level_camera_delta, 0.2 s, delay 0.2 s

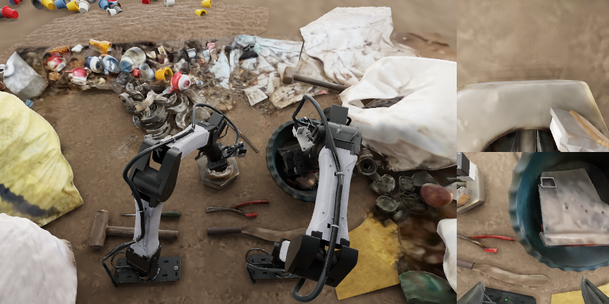R 227 656 390, -9 94 32, 97 1 24, 91. L -2 861 497, 34 94 -2, 17 -8 -98, 17. Camera 901, 2 83 55, 100 -2 0

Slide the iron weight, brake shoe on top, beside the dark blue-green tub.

R500500500500500500501 L537478492500506493483
